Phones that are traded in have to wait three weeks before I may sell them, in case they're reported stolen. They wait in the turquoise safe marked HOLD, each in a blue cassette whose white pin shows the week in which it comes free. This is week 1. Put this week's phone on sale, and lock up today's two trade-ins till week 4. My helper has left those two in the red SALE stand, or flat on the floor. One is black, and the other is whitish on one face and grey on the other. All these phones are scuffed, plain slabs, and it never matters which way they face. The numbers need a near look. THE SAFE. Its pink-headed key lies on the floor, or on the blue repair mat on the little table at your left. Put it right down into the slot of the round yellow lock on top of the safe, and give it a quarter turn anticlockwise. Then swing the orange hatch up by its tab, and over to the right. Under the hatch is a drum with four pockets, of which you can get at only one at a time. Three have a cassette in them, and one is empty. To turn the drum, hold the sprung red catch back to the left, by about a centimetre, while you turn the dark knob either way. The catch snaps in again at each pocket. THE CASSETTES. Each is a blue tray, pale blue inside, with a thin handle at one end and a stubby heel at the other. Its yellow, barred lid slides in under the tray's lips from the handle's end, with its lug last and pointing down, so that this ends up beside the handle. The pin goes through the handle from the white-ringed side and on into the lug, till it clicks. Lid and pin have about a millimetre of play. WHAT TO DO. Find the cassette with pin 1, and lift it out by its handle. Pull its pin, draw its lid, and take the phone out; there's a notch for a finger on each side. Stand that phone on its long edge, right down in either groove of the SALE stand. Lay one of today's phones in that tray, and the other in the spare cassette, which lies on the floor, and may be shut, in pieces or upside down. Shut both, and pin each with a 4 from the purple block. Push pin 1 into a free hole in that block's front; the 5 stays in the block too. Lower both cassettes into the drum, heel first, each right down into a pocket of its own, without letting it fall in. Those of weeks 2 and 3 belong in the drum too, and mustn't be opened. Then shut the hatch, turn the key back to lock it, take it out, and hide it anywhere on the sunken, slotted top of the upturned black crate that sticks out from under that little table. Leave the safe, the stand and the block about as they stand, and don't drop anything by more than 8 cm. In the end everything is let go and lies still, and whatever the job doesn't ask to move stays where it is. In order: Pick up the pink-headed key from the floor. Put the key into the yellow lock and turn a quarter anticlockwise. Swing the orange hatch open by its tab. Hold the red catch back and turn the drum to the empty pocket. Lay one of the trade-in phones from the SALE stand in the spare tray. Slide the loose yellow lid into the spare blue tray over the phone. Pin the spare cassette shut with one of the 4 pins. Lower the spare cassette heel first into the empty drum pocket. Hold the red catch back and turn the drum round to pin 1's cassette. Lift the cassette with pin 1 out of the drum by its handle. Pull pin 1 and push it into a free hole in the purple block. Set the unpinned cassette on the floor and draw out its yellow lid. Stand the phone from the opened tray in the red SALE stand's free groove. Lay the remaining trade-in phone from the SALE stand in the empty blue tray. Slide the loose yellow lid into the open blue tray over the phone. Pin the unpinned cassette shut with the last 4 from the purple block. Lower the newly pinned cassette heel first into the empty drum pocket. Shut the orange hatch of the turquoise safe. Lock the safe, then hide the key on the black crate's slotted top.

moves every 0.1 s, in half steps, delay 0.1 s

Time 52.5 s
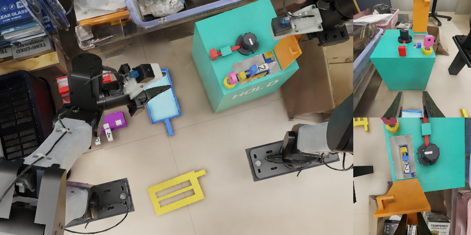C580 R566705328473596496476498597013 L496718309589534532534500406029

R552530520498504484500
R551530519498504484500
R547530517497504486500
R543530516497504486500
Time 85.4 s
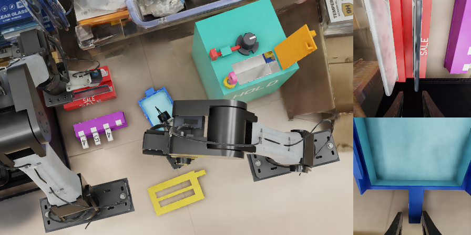C580 R505788274500600500585500552028 L426765314499600504524504403028

L506540481487500499500
L505538483489500500500
L504534491493500501500
L504536486491500501500
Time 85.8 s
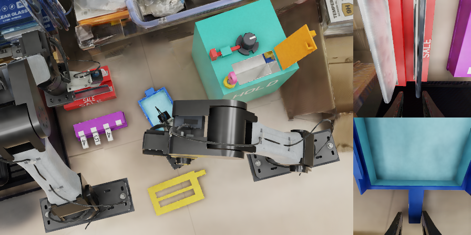C580 R505788274500600500585500552028 L426768314499600503524504403028

L505538483489500500500
L505540483489500500500
L504538484491500501500
L504532484491500501500
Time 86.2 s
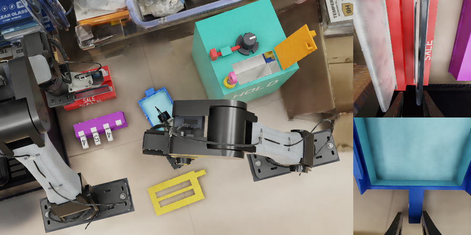C580 R505788274500600500585500552028 L426771314499600503524503403028

L504526484491500501500
L505524483491500501500
L504524484491500501500
L505524483491500501500
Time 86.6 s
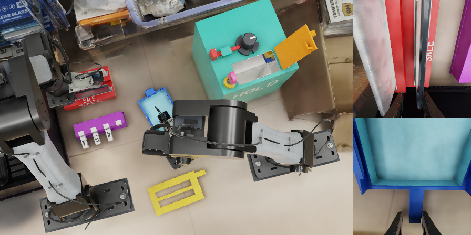C580 R505788274500600500585500552028 L426772314499600503524503403028

L505518487491500501500
L504508495
hold
hold
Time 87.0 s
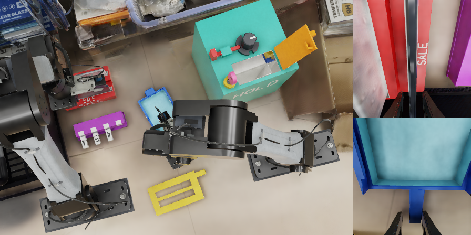C580 R505788274500600500585500552028 L427774312499600499524499403028

hold
L498498504
L498498506
L498498506
L498498506
L498498504
